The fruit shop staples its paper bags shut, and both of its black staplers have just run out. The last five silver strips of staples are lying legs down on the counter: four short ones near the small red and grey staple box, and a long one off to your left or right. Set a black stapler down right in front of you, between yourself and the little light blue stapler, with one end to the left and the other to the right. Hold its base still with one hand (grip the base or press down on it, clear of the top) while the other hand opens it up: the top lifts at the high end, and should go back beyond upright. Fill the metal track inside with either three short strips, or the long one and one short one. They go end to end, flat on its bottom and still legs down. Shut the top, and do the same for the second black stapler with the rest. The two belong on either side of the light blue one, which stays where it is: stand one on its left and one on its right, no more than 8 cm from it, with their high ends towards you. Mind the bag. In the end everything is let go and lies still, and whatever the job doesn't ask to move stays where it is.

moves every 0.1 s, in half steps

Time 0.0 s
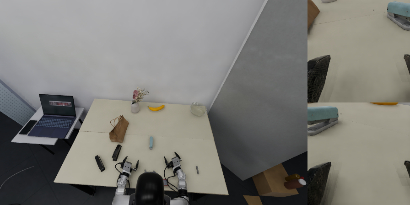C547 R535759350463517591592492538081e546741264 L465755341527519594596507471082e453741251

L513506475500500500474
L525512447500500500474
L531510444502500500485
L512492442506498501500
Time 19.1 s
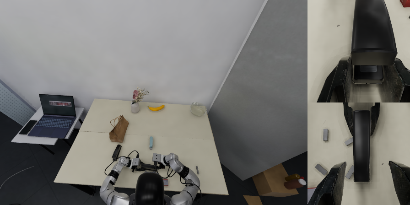C547 R504744326436577505509501600046e560717295 L488763327587549492491500400032e435729288

R497490513 L498474502
R496490517 L495468515
R495494515 L495466532
R497498515 L496470548
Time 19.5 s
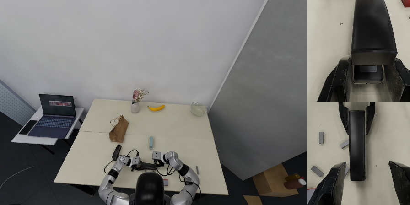C547 R503742329436577506509500600046e559716296 L487761329585553492492498400032e434727289

R497500515 L495480550503498495490
R497502513 L496486540503498495490
R496504511 L496496528
R496506509 L498502519
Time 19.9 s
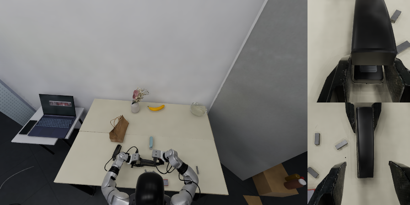C547 R503742332436577505509501600046e558715298 L486761334585552493494497400032e437727293

R498506509 L501504516505500497490
R497504507 L501502516505502497490
R498506509 L503500514505502497490
R496508509 L503502512506502499490e503492514
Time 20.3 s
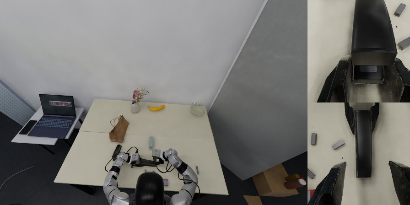C547 R503743334436577505509501600046e557715298 L486764335585552493493498400032e439727294

R496508509 L502502510506500499490e502492510
R497506505 L502500508
L502496510
L502496508
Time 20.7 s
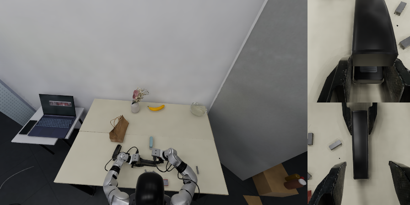C547 R503744335436577505509501600046e556716299 L486764335585551493492500400032e439727295

L500496508
L500496508
L500496508
L500496508
L500496508
R473514500 L500496508
R448532497500500498500 L500496508
R452532498 L500496508
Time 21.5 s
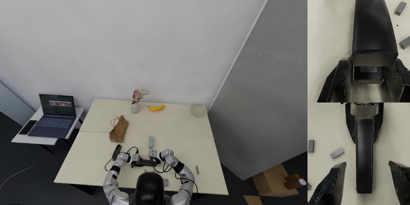C547 R496747333436576503507502600046e553718300 L486764335585551493492500400032e439727295

R461538500501504494500 L500496508
R464538502501504494500 L500496508
R463536500 L501496506
R478536503 L501496504
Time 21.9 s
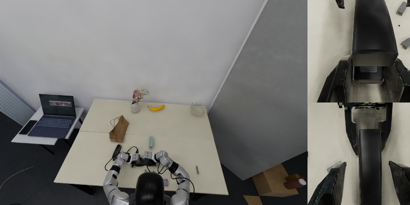C547 R490752333437578504508501600046e547720301 L486764335586551493493499400032e439727295

R486536503 L501496504
R488534501 L501496504
R492526500 L501496504
R494520499 L501496504
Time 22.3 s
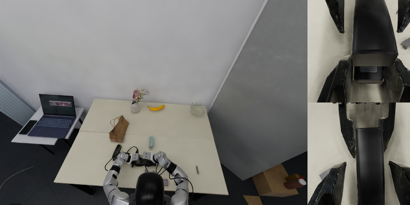C547 R488757334438579505509501600046e545722300 L486764335586551493493499400032e439727295

R493518497 L501496504
R493520497 L500496502
R496520499
R496520499
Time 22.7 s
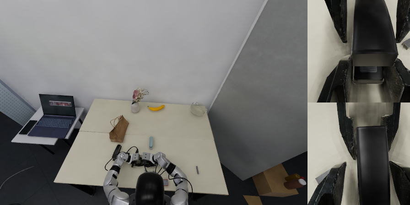C547 R487760334438579505509501600046e544723300 L486764336585552494493499400032e439726295

R496518499
R495512497
R497508497
R499504496
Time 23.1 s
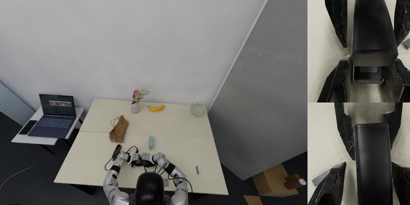C547 R487761334438579505510501600046e543724300 L486764336585552494494499400032e439726295

R499504496
R499504496
R499502496
R499504496
R499502496
R499502496
R499502496
R499504496
R499502496
R499502496
R499502496
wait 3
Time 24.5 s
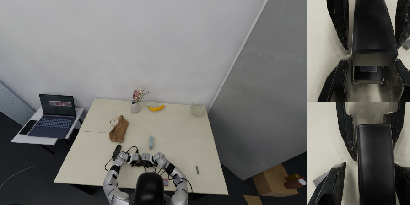C547 R486761334438578505509501600046e543724300 L486764336586551494493500400032e439726295

hold
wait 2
R500500500500500498494
R500500500500500498494
R500500502500500500489
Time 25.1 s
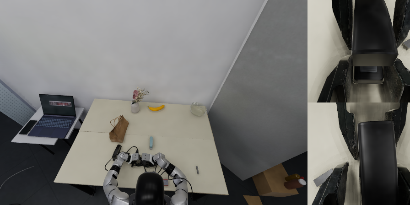C547 R487762334439579505510501600039e543724299 L486764336586551494493499400032e439726295

R498498502502500500489
R498498502500500500489
R498498498500500500489
R497498497498498500489
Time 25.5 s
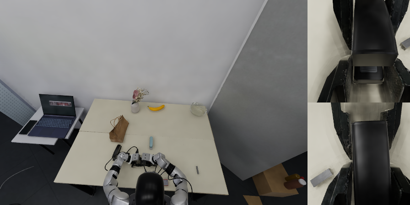C547 R487762334439579506510500599029e543724299 L486764335586551493492499400031e439726295

R497498497498498500494
R497498497498498500494
R497498497498498500494
R497498497498498500504
R497498497
R497498497
R502478498500498510500
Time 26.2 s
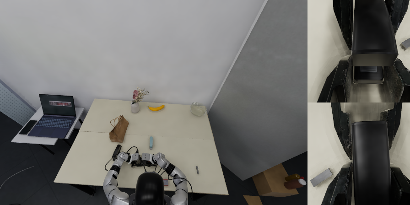C547 R487762334439579506510500599029e544724299 L486763335586551493492499400031e439726295

R505456497500498520500
R511440495503498530500
R513434495501496534500 L494510501
R521442495503498532500 L492510500
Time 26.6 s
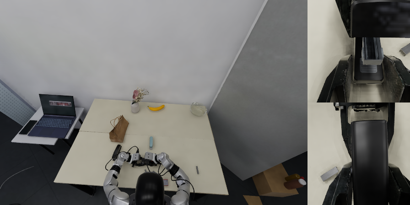C547 R489754334429570507509500600028e549725297 L488762335587549493491501400032e439727295

R532448497501500531500 L492510502
R543454499503500530500 L488510503
R549462499502502528500 L488510503
R555472498502502528500 L488508503
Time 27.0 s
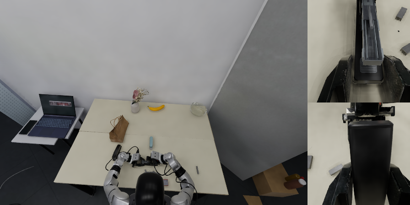C547 R495747333417556507509500600027e555726292 L488763335586550493491500400032e439727295

R557480498500502529500 L490504502
R561490499500502529500 L490504502
R563498498500502527500 L490502502
R563510498499502523500 L493502504
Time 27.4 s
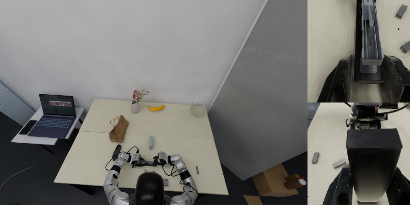C547 R503745332409540507508500600027e558728286 L487764335586551492492499400032e439727295

R563516498498504519500 L493500504
R563528496498504511500 L493500504
R558536495 L495498503
R540528495 L494498501
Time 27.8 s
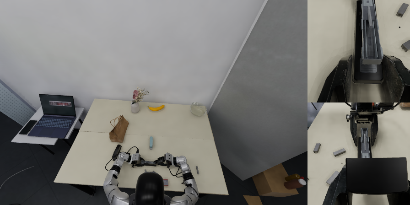C547 R511748332406533508509500600027e559729283 L487764335586551493492499400032e439727295

R534532495 L496498501
R529534494e512492497 L496498501
R529536494e510492498
R521528493
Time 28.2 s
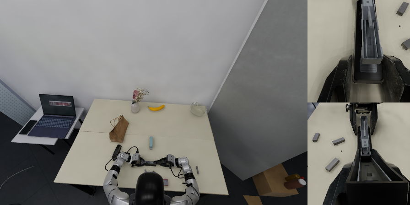C547 R514753332406534509509500600027e560728283 L486764335585552493492499400032e439727295

R515524495
R513524495
R511524495
R511524494
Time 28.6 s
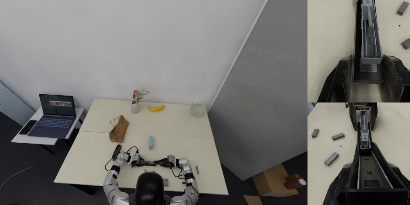C547 R516755332406533509509500600027e560728283 L486764335585552493493500400032e439726295

R511526494
R511528494e505494503
R509524494e507492503
R507514492
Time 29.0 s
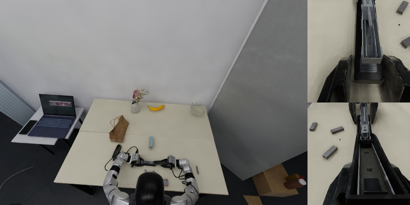C547 R517758332406534508509500600027e559728284 L486764335585552493493499400032e439726295

R505508495 L504498501
R505506495 L504498501
R505506495 L504498501
R505506495 L504498501
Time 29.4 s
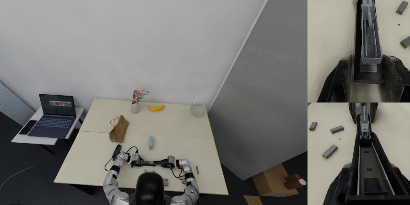C547 R517758332406534509509500600027e560728284 L486764335585552493493499400032e439726295

R505506495 L504498501
R505506495 L504498501
R505504495
R505504495
R505504495
R505504495
R505504495
R505504495498500498517
R505504495498500498517
R503504495498500498511
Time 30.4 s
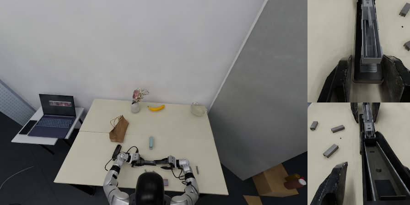C547 R517759332407535508509501600043e560728284 L486764336586551495495499400032e439727295

R505504497 L499500496
R505502497 L499500496
R505502497 L499500496
R505502497 L499500496
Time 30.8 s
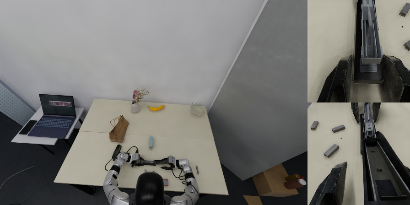C547 R517758331407535508508501600044e560727284 L486764336586551495495499400032e439727295

R508490498499504496500 L499500496
R510478498499506494500 L499500496
R510464500498508492500 L497500497
R511456502498510492500 L495502497
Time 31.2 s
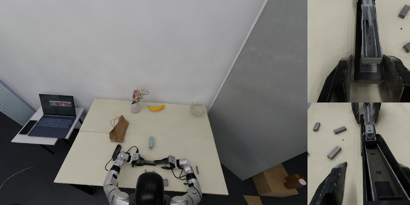C547 R517755331408539509510501600044e563725282 L487763336586550494494500400032e439727295

R513448501498512492500 L495504497
R514444499498512492500 L495504497
R514436489499510494500 L495504497
R514432480499508496500 L494504499
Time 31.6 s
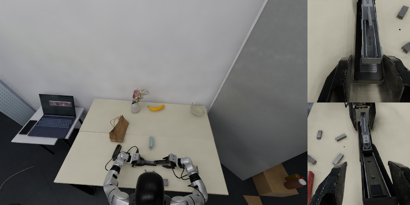C547 R519746330411544513515501599044e569720279 L487763335586550493492500400032e439727295

R512426469 L494504499
R508422461 L492506502
R500422455 L491508504
R492424455500502500500 L490508500
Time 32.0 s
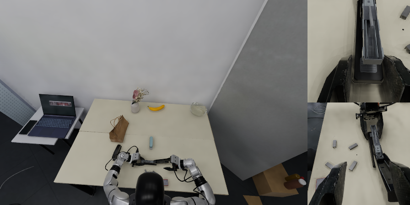C547 R520734323412545513515501599044e574713274 L487763337586550495495500400032e439727295

R476434456502502498500 L494506493
R464446457499502496500 L494504493
R450470460498500492500 L494504493
R443488463497500486500 L495504495
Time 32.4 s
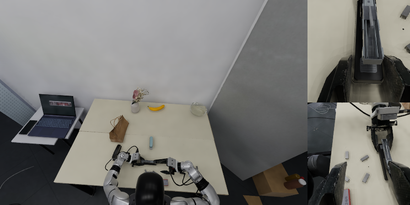C547 R512725315413548512513499599044e576708273 L487763337586550496495500400032e439726295

R440510470497500484500 L494504493
R443530472492500481500 L494506493
R446546479489502480500 L495504495
R449552483491502477500 L496504493
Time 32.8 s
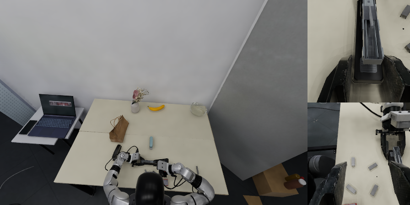C547 R501728311417556510510498599044e572709283 L487763337586551496495500400032e439726295

R454562486490500475500 L496504493
R458566487492500473500 L497504495
R461570492494500471500 L494506493
R464576494493500469500 L495506495
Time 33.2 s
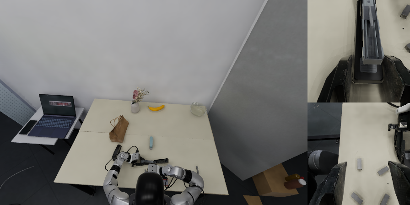C547 R491737309425566506506499600044e563714294 L486763337586551496495500400032e439726295

R469582497493500469500 L497504495
R477578497495502470500 L496504493
R484568501498502474500 L496504493
R496544509500504484500e480498513 L496504493
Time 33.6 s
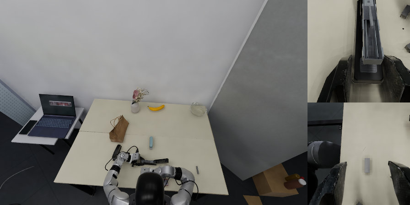C547 R485748306436577501503502600044e553718299 L487763337586550495495500400032e439726295

R500538510502504489500e495496505 L497504495
R500534508501504494500 L497504495
R497534505501504496500 L496504493
R495528505 L496504493
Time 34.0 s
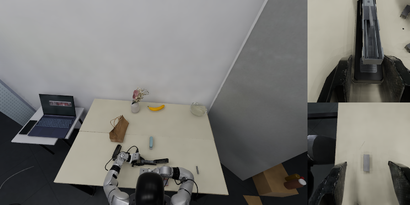C547 R485754306440580501503501600044e552718300 L487763337586550495495500400032e439726295

R497524505502504498500 L497504495
R497520507 L494506493
R497518507502504498500 L494506493
R497518505 L497504495
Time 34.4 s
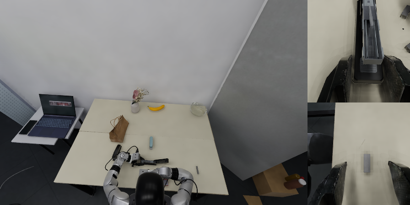C547 R485757306441581501503501600044e551719300 L487763337586550495495500400032e439726295

R497518505502502498500 L494504493
R499512506 L496504493
R501506506 L497504495
R499502506 L495504495
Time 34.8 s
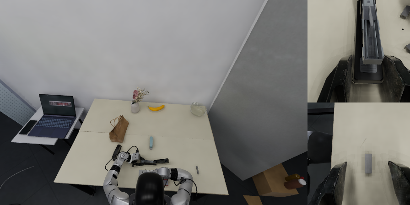C547 R485759306442582501503501600044e551719300 L487763337586550495494500400032e439726295

R499500506 L494506493
R499500506 L495506495
R499500506 L497504495
R499500506 L496504493
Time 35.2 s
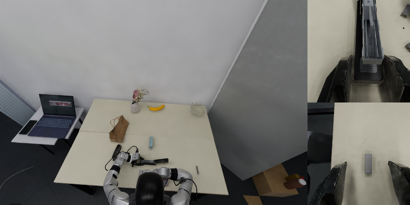C547 R484759306442582501503501600044e550719300 L486763337586551496495500400032e439726295

R501500506 L498504492
R501500506 L496504493
R501500506 L494504493
R499500506 L496504493
R499500506 L495504495
R499500506 L495506495
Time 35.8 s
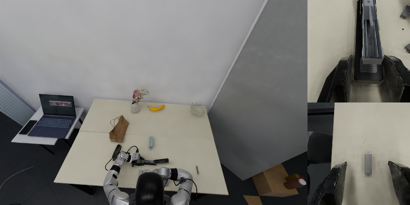C547 R484759306442581501503501600044e550719300 L487763337586551495495500400032e439726295

R499500506 L494506493
R501500506 L496504493
R501500506 L499502494
R501500504 L496504493
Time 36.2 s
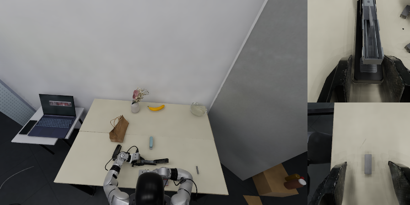C547 R484759306442581501503501600044e550719300 L487763337586550495494500400032e439726295

R499500504 L496504493
R499500504 L497504495
R501500504 L494504493
R501500506 L494506493
R501500506 L495506495
R501500504 L495506495
R501500504 L497504495
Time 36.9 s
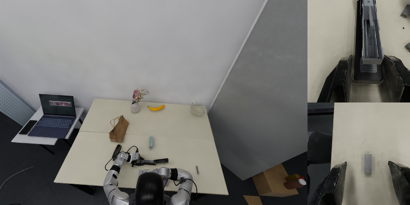C547 R484759306442581501503501600044e550719300 L486763337586551496495500400032e439726295

R501500506 L496504493
R501500504 L496504493
R501506504500504500477 L496504493
R503512503500506500477 L497504495
